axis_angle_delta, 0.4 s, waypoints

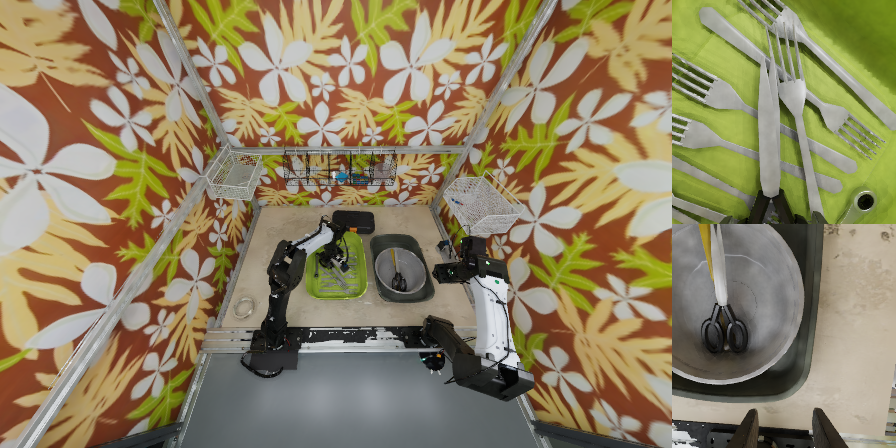R 185 -335 204, 36 3 -93, 8 -100 0, 35. L 306 82 57, -14 -4 -99, -59 81 5, 50. Camera -119 64 893, 63 0 -78, -1 -100 0

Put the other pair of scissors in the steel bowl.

right position: 0.0 0.0 0.0; rotation: 0.83 0.23 0.50 0.1; gripper: 3.4
left position: 0.3 -0.8 -3.0; rotation: -0.53 -0.77 0.36 2.7; gripper: 5.1
